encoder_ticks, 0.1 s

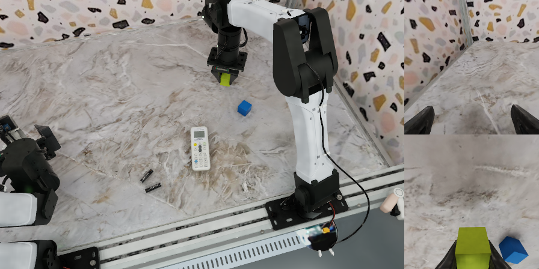R joints 13 126 105 -72 0 42, 404 -212 54, -3 -1 -100, -49 -87 2, 29. L joints -10 83 6 60 -37 -2, 314 351 101, 86 46 -21, 44 -89 -14, 94. Camera -126 -4 698, 49 -12 -86, -25 -97 0
2193,3483,3246,1229,2049,2528,29,1930,2988,2119,2733,1623,2030,94

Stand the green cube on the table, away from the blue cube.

2212,3458,3231,1235,2050,2548,23,1930,2988,2119,2733,1623,2030,94
